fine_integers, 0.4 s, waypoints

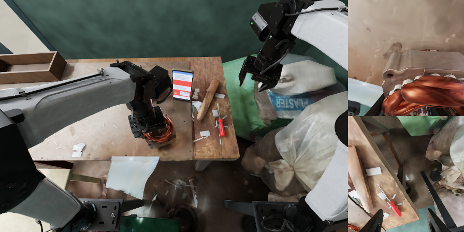R 394 -223 123, -1 -1 -100, -42 -91 1, 61. L 248 121 58, -16 -1 -99, 37 -93 -5, 56. Camera 62 21 563, 44 4 -90, 1 -100 -4
39401,-22263,12331,30596,-6749,-161,6126,24816,12123,5761,-30521,-5911,2425,5622

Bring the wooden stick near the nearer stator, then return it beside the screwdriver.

39396,-22226,12330,30591,-6727,-60,6240,23816,12110,8761,-30737,-5557,2961,5620
